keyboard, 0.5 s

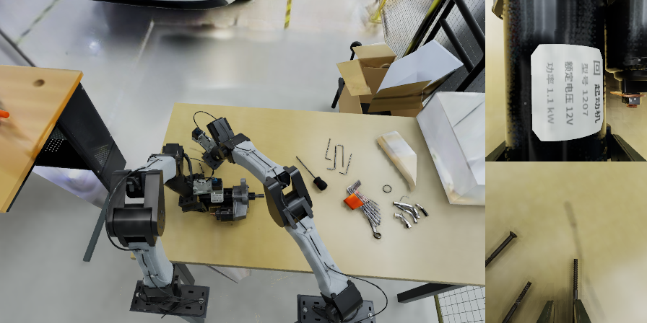R -115 900 599, -46 82 34, 58 0 81, 17. L -118 888 424, 48 88 1, 1 0 -100, 73. Camera 918, 1 84 55, 100 -1 0

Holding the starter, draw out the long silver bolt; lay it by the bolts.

R> d45 r55 s25 i2 q7 j5 L> x41
